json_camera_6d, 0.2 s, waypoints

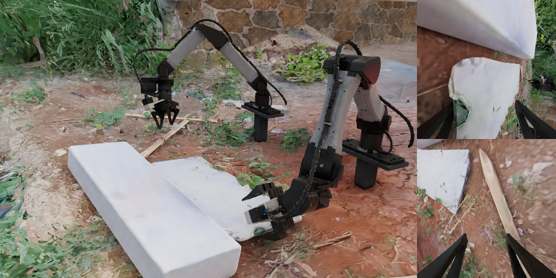R -176 -60 1507, 6 96 -29, -77 23 60, 66. L 112 197 926, -75 38 54, -28 -93 25, 93. Camera 550, 0 -94 -33
{"right": {"position": [-0.176, -0.060, 1.507], "rotation": [-0.637, -0.189, -0.747, -0.769, 0.226, 0.598], "gripper": 0.066}, "left": {"position": [0.112, 0.197, 0.926], "rotation": [-0.595, -0.035, -0.803, -0.284, -0.925, 0.251], "gripper": 0.093}}

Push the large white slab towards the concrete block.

{"right": {"position": [-0.167, -0.072, 1.553], "rotation": [-0.516, -0.130, -0.847, -0.856, 0.122, 0.503], "gripper": 0.062}, "left": {"position": [0.127, 0.219, 0.940], "rotation": [-0.605, 0.035, -0.795, -0.334, -0.918, 0.214], "gripper": 0.093}}
